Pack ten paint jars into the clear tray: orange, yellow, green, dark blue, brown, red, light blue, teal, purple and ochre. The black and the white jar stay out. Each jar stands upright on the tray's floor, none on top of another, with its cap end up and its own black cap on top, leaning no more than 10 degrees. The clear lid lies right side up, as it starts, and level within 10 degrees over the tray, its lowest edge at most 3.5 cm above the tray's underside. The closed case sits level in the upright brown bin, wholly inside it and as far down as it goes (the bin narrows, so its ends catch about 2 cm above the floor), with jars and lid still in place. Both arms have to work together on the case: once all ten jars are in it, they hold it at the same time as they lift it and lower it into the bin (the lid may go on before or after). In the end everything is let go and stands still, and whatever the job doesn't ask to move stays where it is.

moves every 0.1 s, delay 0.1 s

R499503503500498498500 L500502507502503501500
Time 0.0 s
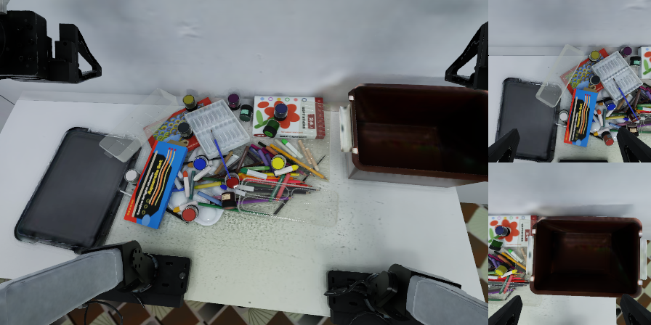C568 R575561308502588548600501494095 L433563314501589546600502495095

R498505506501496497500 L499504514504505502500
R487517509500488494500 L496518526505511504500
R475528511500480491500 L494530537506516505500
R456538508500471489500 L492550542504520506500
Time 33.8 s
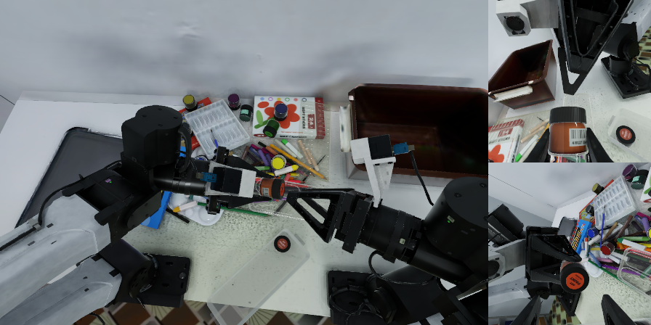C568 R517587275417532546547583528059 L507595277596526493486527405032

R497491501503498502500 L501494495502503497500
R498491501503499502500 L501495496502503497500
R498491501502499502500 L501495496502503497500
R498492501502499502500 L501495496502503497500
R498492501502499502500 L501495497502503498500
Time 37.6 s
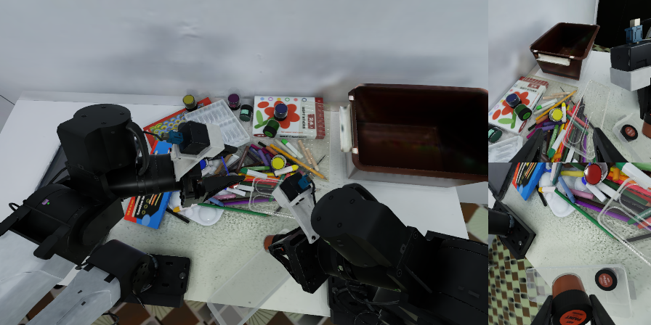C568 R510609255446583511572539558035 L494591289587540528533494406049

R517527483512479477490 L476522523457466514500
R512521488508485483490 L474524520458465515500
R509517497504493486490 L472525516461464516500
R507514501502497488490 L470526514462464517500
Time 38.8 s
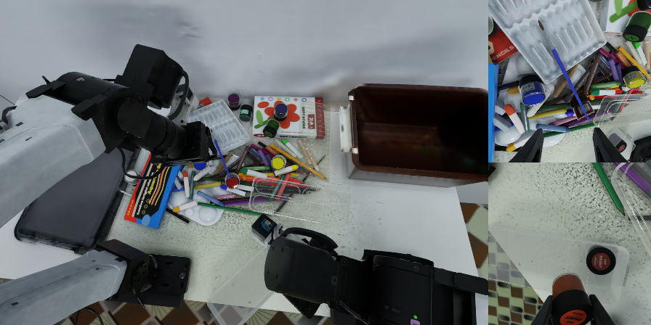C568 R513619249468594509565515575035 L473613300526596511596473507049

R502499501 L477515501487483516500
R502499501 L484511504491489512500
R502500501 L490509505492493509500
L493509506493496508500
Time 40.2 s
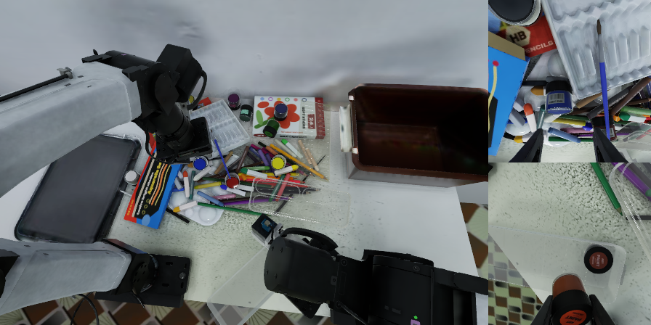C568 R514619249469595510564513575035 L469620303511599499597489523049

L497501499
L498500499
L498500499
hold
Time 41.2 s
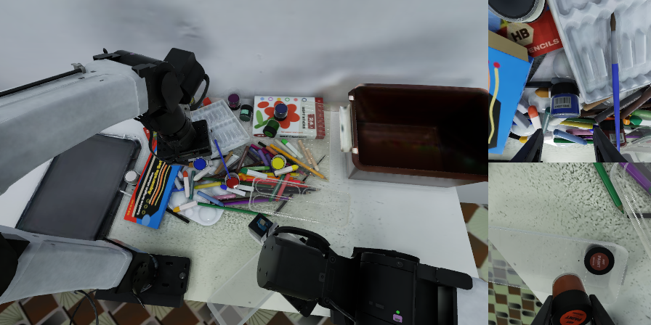C568 R513621249476597507566510575035 L468625302507599491598495520049

R494511499496503490490 L499517499493504502500
R495512500497502489490 L500515499494503502500
R496515500496502488490 L500515499494502502500
R501518500496503487490 L500513498495502502500
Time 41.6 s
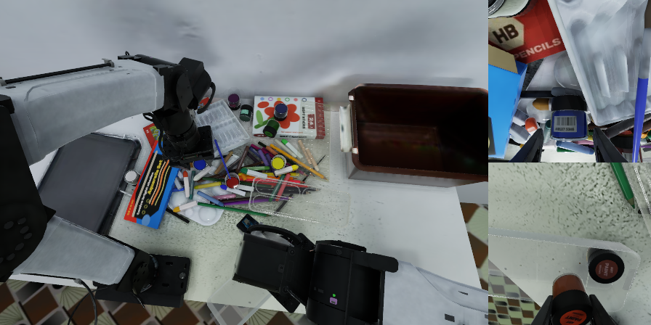C568 R511625249490599504567504574035 L468630301504598483598499519049

R506519501496504488490 L500510498496502501500
R517516503497507491490 L501504499498502500477
R524513506498510494490 L501502500499502500477
R529511508498513496490 L501503499499502500486
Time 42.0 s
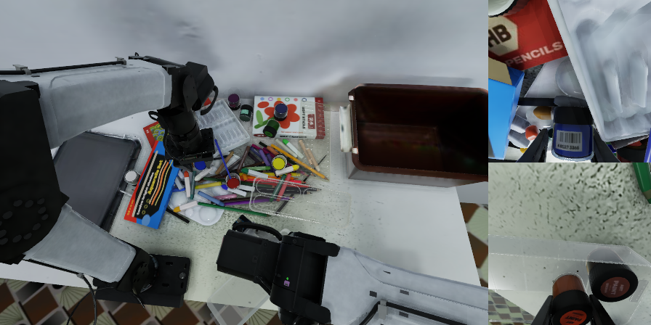C568 R513631250501600501570499572035 L468631301503598479598501518034

R532510507498513496490 L500505499500501500493
R526508504499510496490 L500505499500501500493
R522507500499507496490 L500505499500501500493
R519507497499504495514 L500502499501501500490
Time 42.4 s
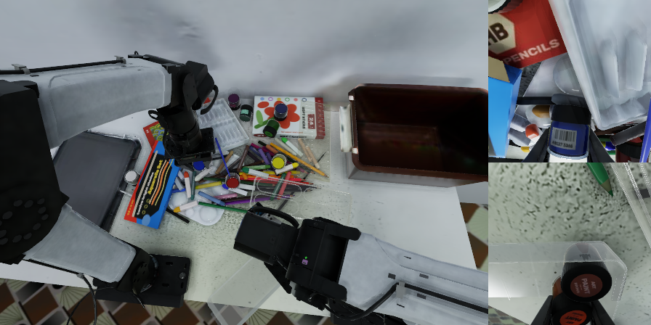C568 R517631253499600501576500565035 L468631301503598479598501518034

R518507497499504495506 L499499498502501499490
R517507496498504495500 L500485499509501496490
R513504497499503496500 L501470500515502493490
R516502495498504494500 L506462500518508489490
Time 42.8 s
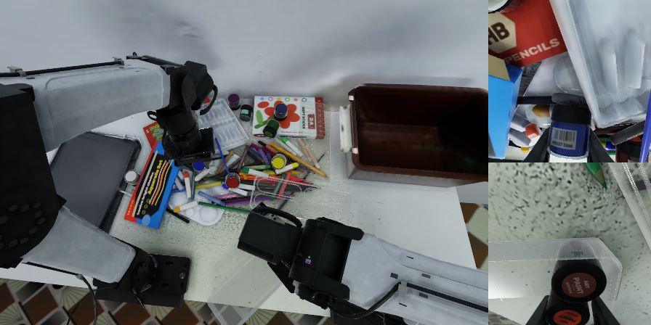C568 R519632253500600501577499564041 L468629301505599485598498518034

R520499493497504492500 L511462501518514486490
R515487493497504494500 L518473495514524483490
R507474494497504497500 L524481489511532481490
R493468498498509507519 L529481486513538480490
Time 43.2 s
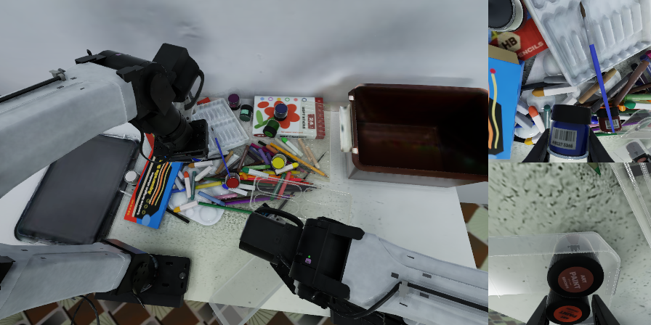C568 R521631253504600500577497563041 L470619302515599500599485504034

R482469501498513516519 L533478486517542478490
R478469506498520527512 L534474485520544477490
R472466512498525535500 L536473485523545476490
R467459520499526542500 L536473484525546476490
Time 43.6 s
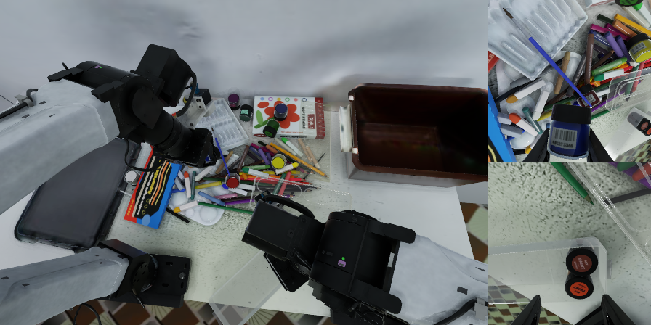C568 R515620256485599503584511554059 L477613298533594505589470466034

R467457523500525545500 L535473483527546476490
R472456524501522546500 L534473481529546477490
R474452525503520547500 L533472480531545476490
R479449525506516548500 L532471479534545476490
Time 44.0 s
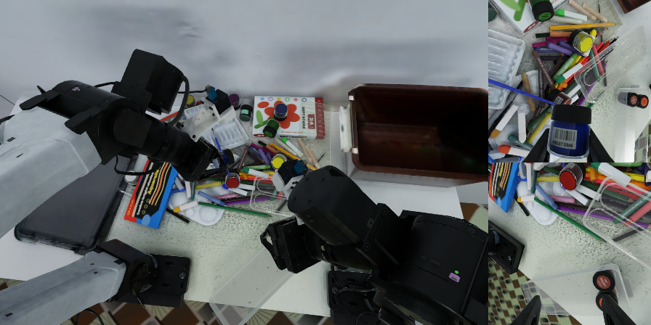C568 R509606264446583517582547532059 L484607293553585508561468428034

R482446525509513548500 L530471478535544476490
R491450521511510544500 L529471476538544476490
R496451517514508542500 L527471474539543475490
R501460511514505534500 L524473473538540476490
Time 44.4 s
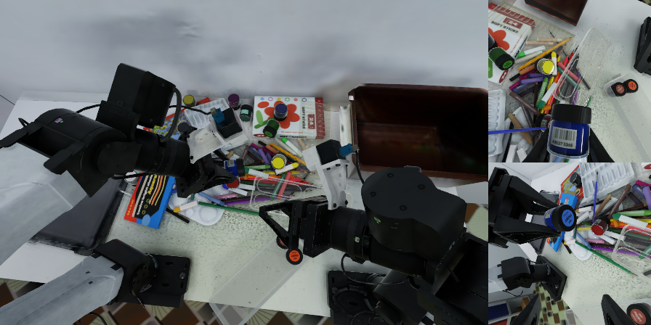C568 R508594272422551536561575525059 L490601286570571508524487404034

R504468507513503526500 L521473473537537477490
R500474503509500517500 L517477476531530480490
R496481501504498510500 L513481480525524483490
R488491501498495504500 L510485486516516487490
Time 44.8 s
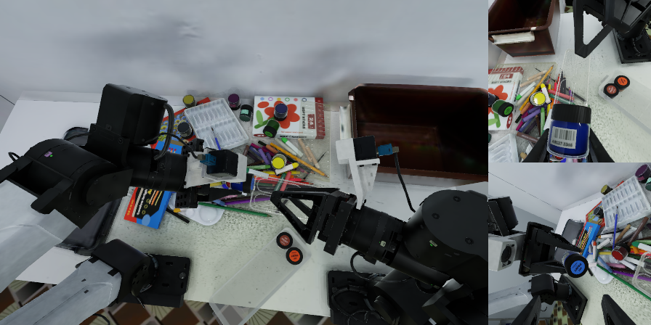C568 R511585275416526547544584531059 L494597280582557504492519402034

R484498503494494500500 L508488490510511491490
R484499502494494500500 L507490492507508492490
R487494500497495501500 L506491492505507493490
R491488498501496504500 L506491493504506493490
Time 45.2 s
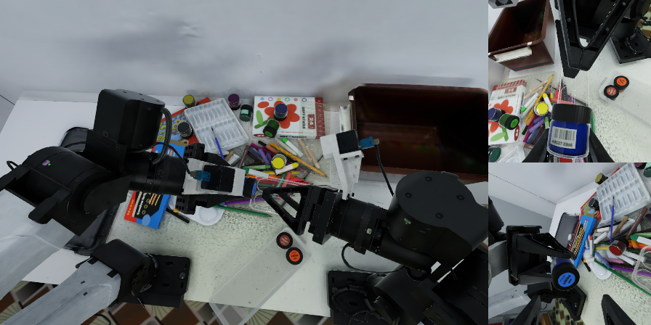C568 R508589277417535542548584524059 L495596279584554503488525404034

R493485499502497505500 L506492493503506494490
R495486499503498505500 L505492493503506494490
R495487499503498505500 L505492493503505494490
R495487499503498505500 L505492494503505494490
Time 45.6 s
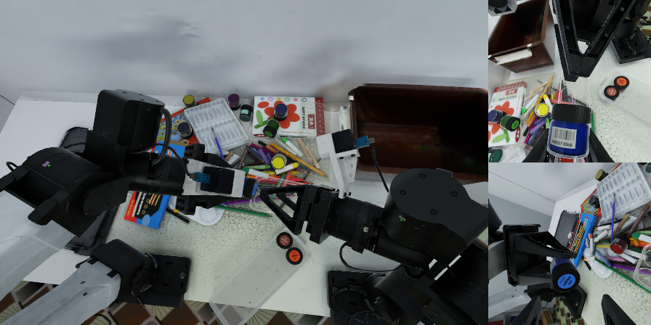C568 R507589277416536541548585524059 L495596279584554503487526404034

R496487499503498505500 L505492494502505494490
R496487500503498505500 L505493494502505494490
R496487500503498505500 L505493494502505494490
R496487500503498505500 L505493494502505494490
R496487499503498505500 L505493494502505494490
R496487499503498505500 L505493494502505495490
R496489499502498504500 L505493494502505495490
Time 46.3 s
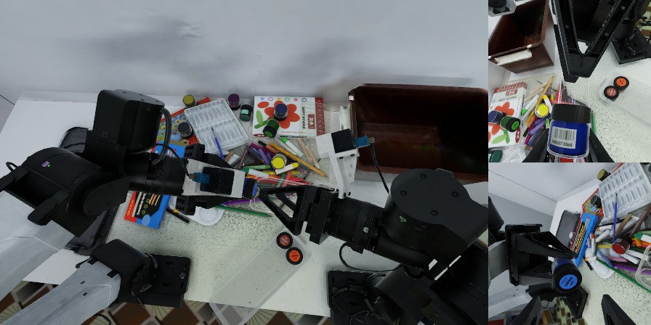C568 R507589276416535541547585524060 L495595278585553502486526404034

R497490499502498504500 L504494495502504495490
R497491499502498503500 L504494495502504496490
R497491499502498503500 L504495496502503496490
R497491499502498503500 L503495496502503496490
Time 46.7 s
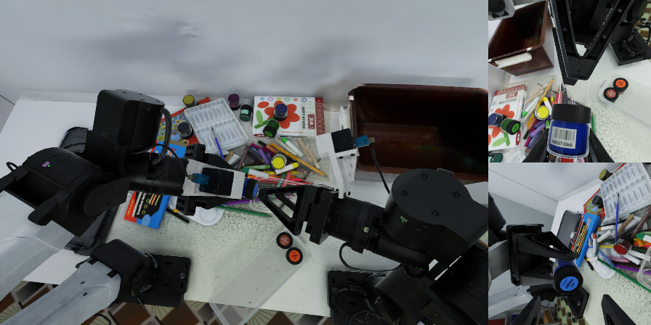C568 R507588276415534541546585525060 L496595278585552502486526405034

R497491500502499503500 L503495496502503496490
R497491500502499503500 L503495495502503496490
R498491500502499503500 L503495495502503496490
R498491500502499503500 L503495496501503496490
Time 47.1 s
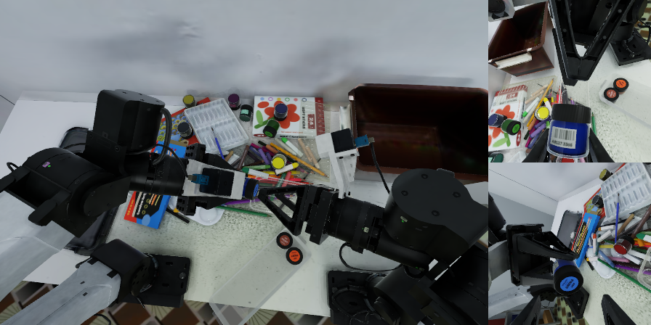C568 R507588276415534540546585525060 L496595278585552502486527405034

R498491500502499503500 L503495496501503496490
R498491500502499503500 L503496496501503496490
R498491500502499503500 L503496496501503497490
R498492500502499503500 L503496496501503497490
R498493499501499502500 L503496496501503497490
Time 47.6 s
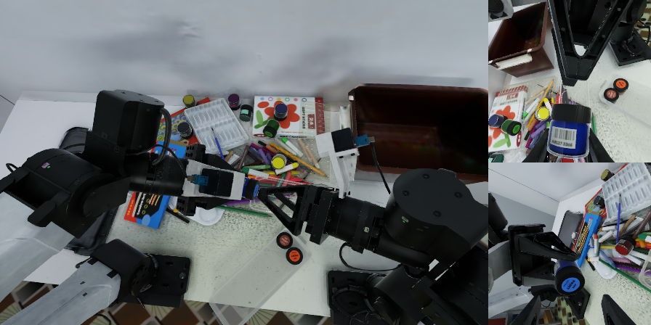C568 R506587276415533540545585526060 L496595278585552502485527405034

R499496499 L503496496501503497490
R499497499 L503496496501503497490
L502496497501502497490
L501497498501502497490
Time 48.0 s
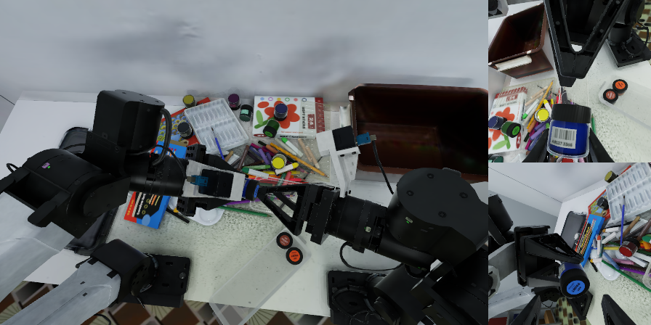C568 R506586276414532540544586526060 L496594277586551501485527405034

L501498498
hold
hold
hold
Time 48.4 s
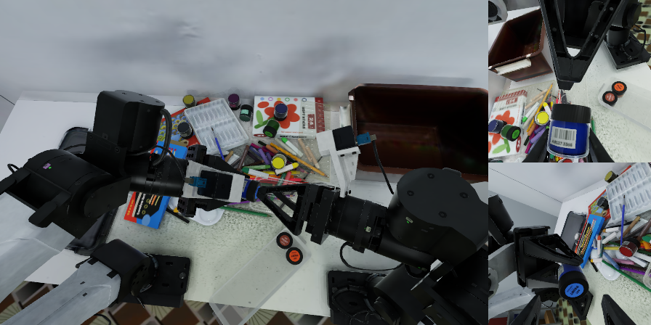C568 R506586276414532540544586526060 L497594277587550500484528405034

R498496502503500504500
R496491504505500507500
R493494504506500510500
R492502503506500511500
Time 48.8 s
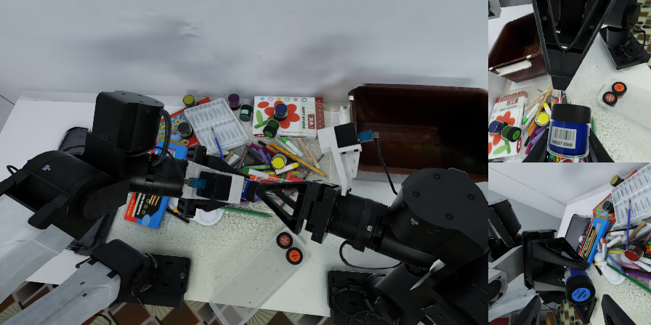C568 R505583277413527541540587529060 L497594277587549500484529406034

R493513499503499509500
R495516497502499508500
R497512498502500506500
R498510498501500503500
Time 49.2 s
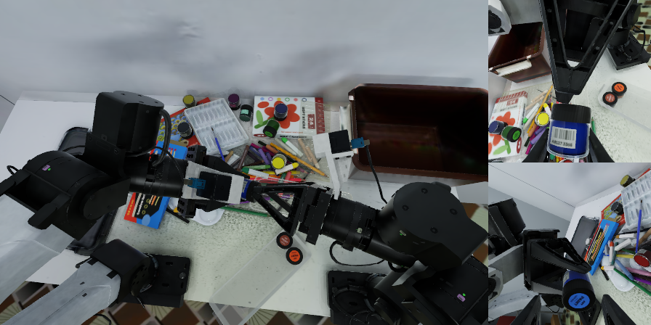C568 R503587277410519541533589532060 L497594277587549500484529406034

R499506499
R501506501
R502508501
R502510501
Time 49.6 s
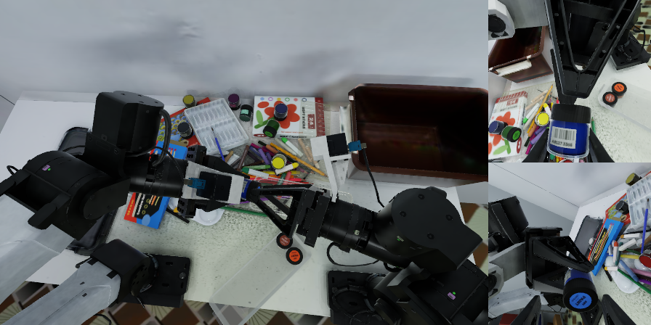C568 R502586276410516540530589533060 L497594277587549500484529406034

R502510501
R502510501
R502510501
R502510501
R502511501
R502510501
R502510501
R502508501
R502509501
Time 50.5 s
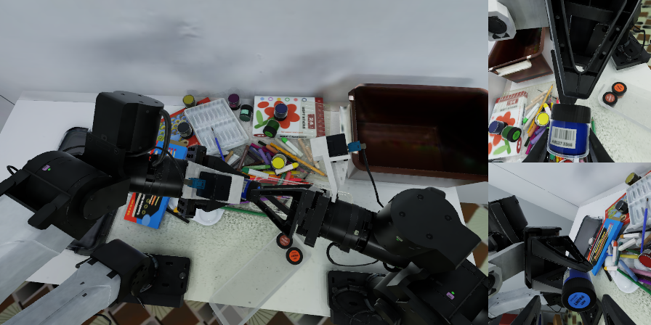C568 R502586276410515540530589533060 L497594277587549500484529406034

R502509501
R502509501
R502508501
R501508501
R501509501
R501509501
R501508501
R501508500
R501508500
R502508500
R501508500
R501509500
R501509501
R500508501499500498500
R499507501
R497505502499499497500
R494505504497499496500
R491505504496498495500
R491502503498498496500
R493502502498498497500
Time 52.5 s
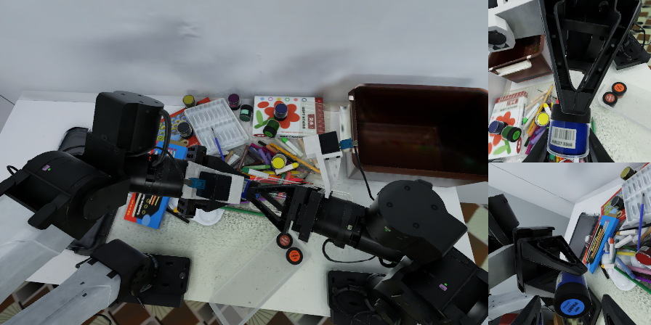C568 R500589277410521538533590529060 L497594277587549500484529406034

R496502501500499498466
R498499501501500499466
R498497501502500499481
R499499501501500499493
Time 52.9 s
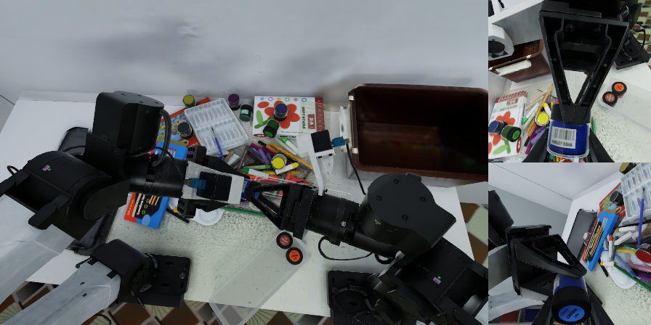C568 R499590277410523536534590528034 L497594277587549500484529406034

R499499501501500499493
R499498501501500499493
R499498501 L501499500500500500517
R499498501 L501499500500500500517
L500500499500501500513
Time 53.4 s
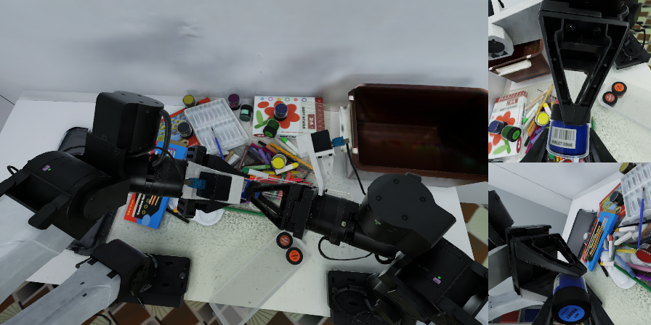C568 R499590277410523536534590528034 L497594277587549500484529406049

R500499501 L499500497
R503503497499499497490 L495498492499504501500
R505508493497497496490 L490497487498506501500
R510507496498500494490 L482490487499506501500
